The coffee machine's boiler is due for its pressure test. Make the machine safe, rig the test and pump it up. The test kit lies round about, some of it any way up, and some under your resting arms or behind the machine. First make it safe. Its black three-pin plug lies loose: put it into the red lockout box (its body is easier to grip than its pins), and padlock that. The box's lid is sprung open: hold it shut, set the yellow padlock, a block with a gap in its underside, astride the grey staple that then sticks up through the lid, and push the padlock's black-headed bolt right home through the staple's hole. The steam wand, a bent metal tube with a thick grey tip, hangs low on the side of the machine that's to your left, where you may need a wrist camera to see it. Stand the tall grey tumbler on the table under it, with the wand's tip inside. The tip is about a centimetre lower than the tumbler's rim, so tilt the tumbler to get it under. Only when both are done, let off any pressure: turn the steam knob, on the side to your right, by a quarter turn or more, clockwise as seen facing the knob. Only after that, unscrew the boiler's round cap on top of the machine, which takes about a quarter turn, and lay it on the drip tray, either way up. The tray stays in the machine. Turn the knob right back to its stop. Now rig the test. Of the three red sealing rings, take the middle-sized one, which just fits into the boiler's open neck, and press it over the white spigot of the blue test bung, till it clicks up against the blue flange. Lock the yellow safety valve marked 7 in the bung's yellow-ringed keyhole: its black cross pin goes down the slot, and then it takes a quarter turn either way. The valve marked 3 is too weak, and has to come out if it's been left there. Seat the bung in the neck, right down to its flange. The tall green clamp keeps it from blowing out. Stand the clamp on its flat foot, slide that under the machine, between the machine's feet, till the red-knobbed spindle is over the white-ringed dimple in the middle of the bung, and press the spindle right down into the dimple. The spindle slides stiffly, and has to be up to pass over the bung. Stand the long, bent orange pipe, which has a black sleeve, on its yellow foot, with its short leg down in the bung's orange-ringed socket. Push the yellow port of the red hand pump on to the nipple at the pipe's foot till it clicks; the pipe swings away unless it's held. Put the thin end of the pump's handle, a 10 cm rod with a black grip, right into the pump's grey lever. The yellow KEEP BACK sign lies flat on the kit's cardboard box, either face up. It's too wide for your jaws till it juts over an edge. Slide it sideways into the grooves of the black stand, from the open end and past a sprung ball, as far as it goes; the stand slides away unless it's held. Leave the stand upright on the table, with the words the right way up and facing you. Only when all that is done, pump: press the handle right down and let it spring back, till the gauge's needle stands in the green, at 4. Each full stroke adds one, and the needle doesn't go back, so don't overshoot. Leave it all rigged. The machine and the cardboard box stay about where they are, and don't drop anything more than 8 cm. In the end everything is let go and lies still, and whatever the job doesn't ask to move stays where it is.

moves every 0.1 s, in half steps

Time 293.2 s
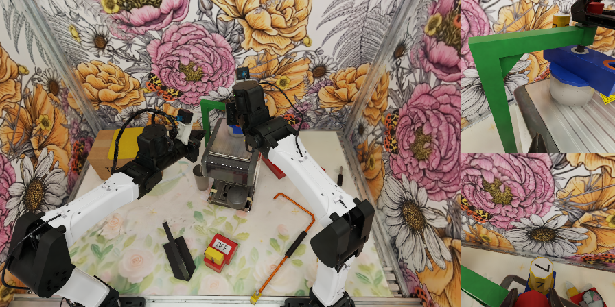C550 R507621403484535592599502517026 L479640389561518577578501438000

R501516499489500495490 L444504512498502526500
R501508499489500495490 L438508510498504531500
R500496500491500495490 L442514503496510535500
R500498500491500495521 L431522508497512541500
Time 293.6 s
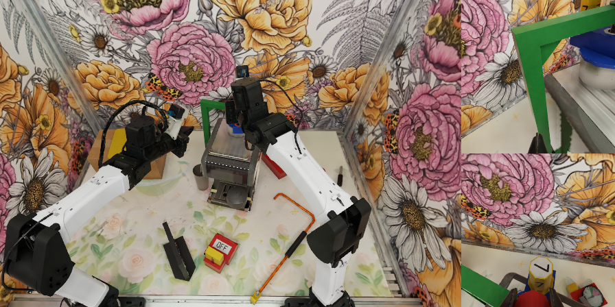C550 R507621403485539591599502515027 L469640394557526578578513439000

R501498499494498494521 L420528517499510544500
R501496499498498496519 L442532511498510537500
R494486503506496497500 L451546514496512535500
R493486504507494496500 L448556519495512537500
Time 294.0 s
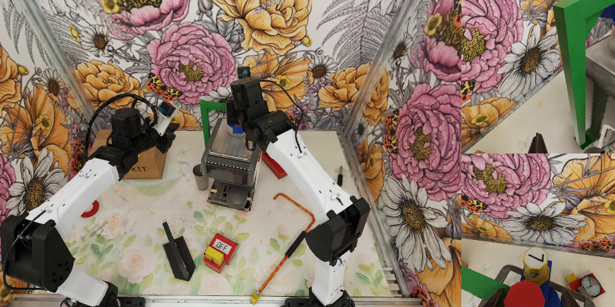C550 R508623402487543589599503513046 L458642398553534578574528438000

R494484506506494494500 L441556527498510537500
R497476489506494494500 L434554531499510538500
R499466472507494496500 L436552530499512538500
R502462469507496498500 L450542524499512533500
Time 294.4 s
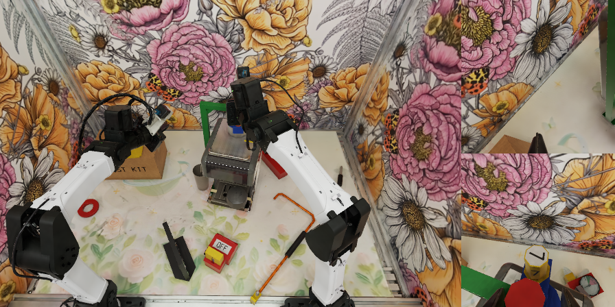C550 R508623401486544589599502514046 L448648403547541578567540438000

R509458453507498498500 L447542524498510534500
R514444447510498501500 L444542527496510535500
R516432454514500505500 L451536522496510530500
R539438462516502507470 L445540522492508531500
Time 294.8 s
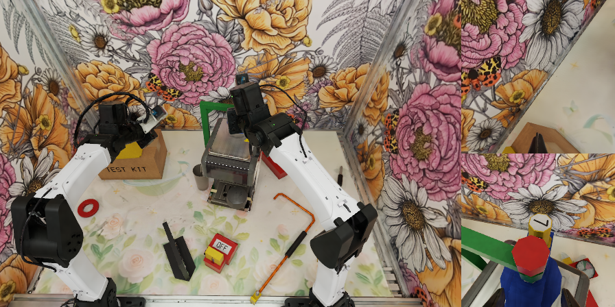C550 R509625394486551585599498517039 L438652410541548578557553437000

R557460469514502508470 L442544522489506534500
R555470478511502508483 L451536519488506530500
R558472489513502510500 L440540522485502536500
R559472496516502510500 L433544524481500540500
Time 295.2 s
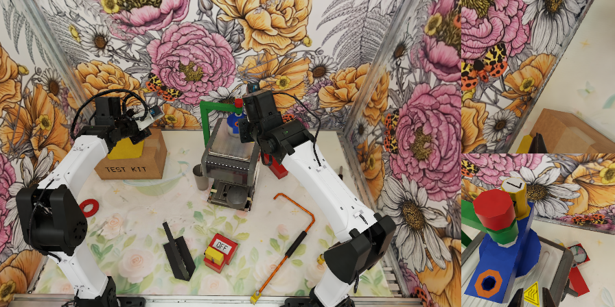C550 R518631388488557581599497516016 L430654415534555576547560436000

R547470498516500510500 L442540517482500533500
R545468502519500510500 L440548517481500534500
R547468506520498511500 L435554515480500536500
R547474506520498511500 L440548520482500533500
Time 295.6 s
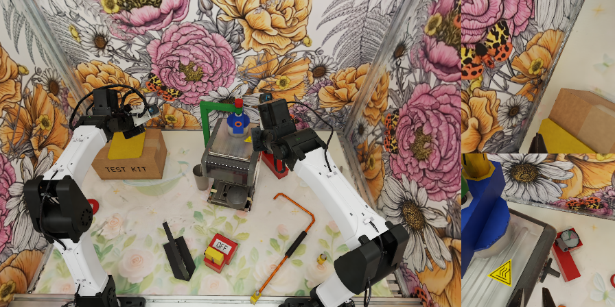C550 R525638386489562578599497516016 L423657420525561575538565434000

R550476512520500511500 L440552520481498532500
R547478515521498509500 L442554517481498532500
R550484517521498509500 L444552521482500530500
R554490519521498507500 L441558524485500530500
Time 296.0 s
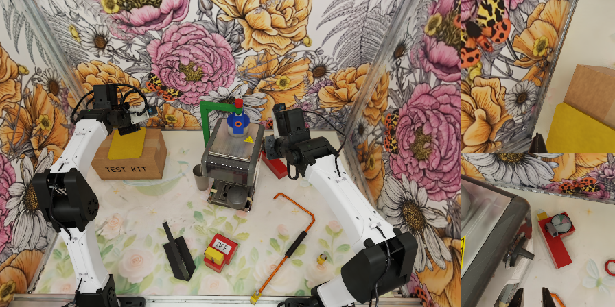C550 R537648384490567573599499514016 L414661427514567573526569432000

R553488523521496507500 L440560525485500530500
R547484526523496505500 L443562525485500527500
R547484529523496505500 L441562532486500529500
R547486529524494504500 L439564538486500531500
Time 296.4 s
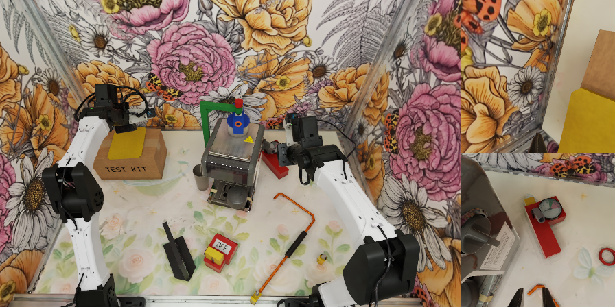C550 R547658384491572569599500513016 L407667434504569572516571431000

R543484527524494504500 L438564535488500530500
R547486529524494501500 L455554518488500521500
R547488532524494501500 L473542496486500512500
R546484533525496499500 L486524489489500506500
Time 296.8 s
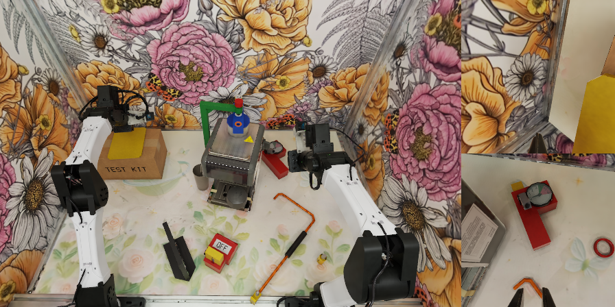C550 R555667384490575566599502512016 L401673439496571571508571430000

R549492533523496500500 L491514489490500502500
R549498536521494498500 L493518490492500500500
R550502537520494497500 L494522489490500499500
R552512539518494495500 L494528489490500499500
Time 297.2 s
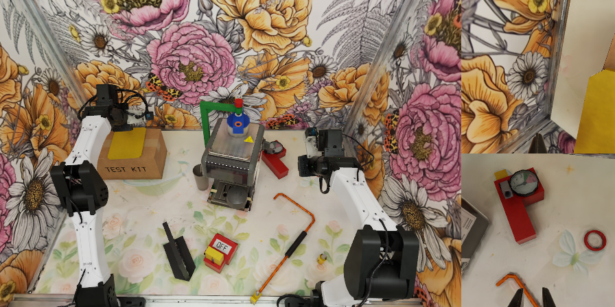C550 R564674383490577564599503512016 L401672439496571570507570429000

R553520540515494495500 L494524492491498497500
R555520541517494494500 L497518494
R557522544517496494500 L500510497
R556524546517494494500
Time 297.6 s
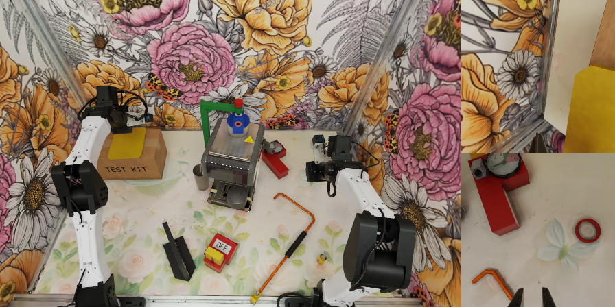C550 R572684384490580559599504512016 L400675438496574568508568427000

R552518547517494494500
R553522548518494493500
R555526550517494491500
R549518547517494491500
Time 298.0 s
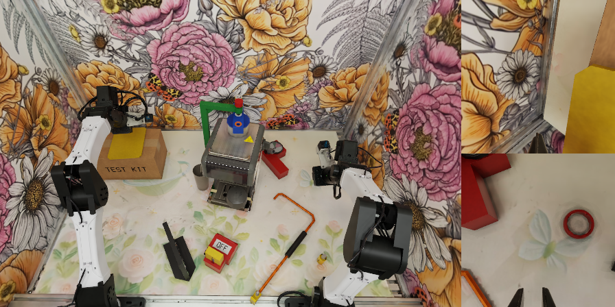C550 R580694385490583555599504512016 L400675438496574568508568427000

R551522551517496491500
R551518554517496491500
R549516558520496491500
R546506558520496491500
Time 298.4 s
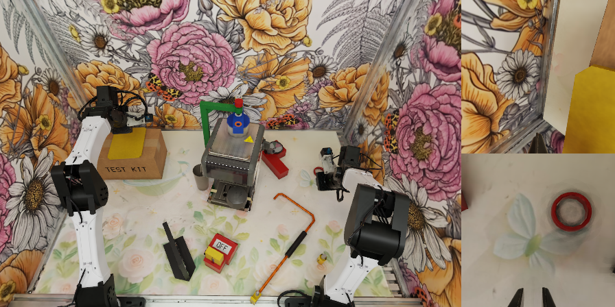C550 R586705386490586550599505512016 L400675438496574568509568427000

R544490561524496490500
R539480563527496490500
R537476560525496491500
R532478556524496490500
